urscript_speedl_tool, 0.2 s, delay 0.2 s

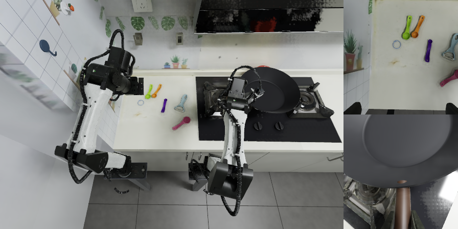R 301 682 421, 53 73 44, 46 19 -87, 18. L -190 583 445, 2 88 48, 100 -2 0, 94. Camera 887, -2 88 48, 100 2 0

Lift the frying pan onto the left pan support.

speedl(in_tool([-0.104, -0.078, -0.047, -0.15, -0.01, -0.02]), a=5) # right
rq_move(255) # right
speedl(in_tool([0.000, 0.000, 0.000, 0.00, 0.00, 0.00]), a=5) # left
rq_move(0) # left
